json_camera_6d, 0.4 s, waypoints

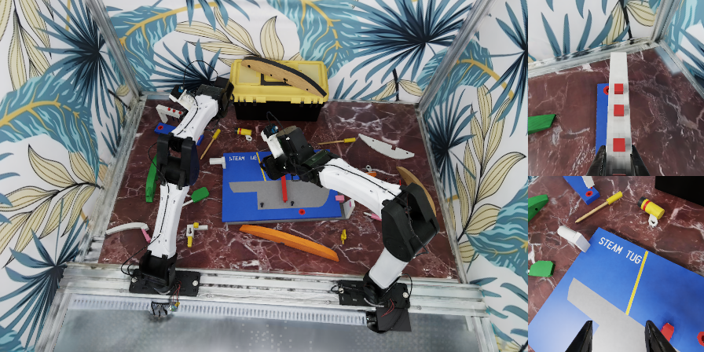R 14 -41 975, -50 -6 86, 80 -41 44, 41. L -279 -209 1112, -76 -1 65, 38 -81 44, 18. Camera 979, 1 -50 -87
{"right": {"position": [0.014, -0.041, 0.975], "rotation": [-0.328, -0.910, -0.255, 0.800, -0.411, 0.437], "gripper": 0.041}, "left": {"position": [-0.279, -0.209, 1.112], "rotation": [-0.523, -0.584, -0.621, 0.381, -0.812, 0.443], "gripper": 0.018}}

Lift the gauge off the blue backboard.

{"right": {"position": [-0.058, -0.069, 0.981], "rotation": [-0.374, -0.816, -0.440, 0.705, -0.559, 0.437], "gripper": 0.042}, "left": {"position": [-0.302, -0.201, 1.123], "rotation": [-0.501, -0.575, -0.647, 0.316, -0.817, 0.482], "gripper": 0.000}}
